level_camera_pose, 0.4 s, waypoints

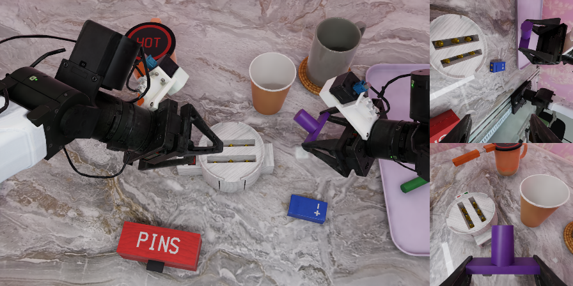R 153 608 322, -73 54 42, 52 5 85, 66. L -35 542 259, 76 65 0, 65 -75 -12, 64. Camera 723, -2 89 45, 100 2 0
R538652331427554542552505585066 L491636315576565500565425488064

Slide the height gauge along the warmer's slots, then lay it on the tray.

R526647323416543533538503592024 L493631316580559500559420486064
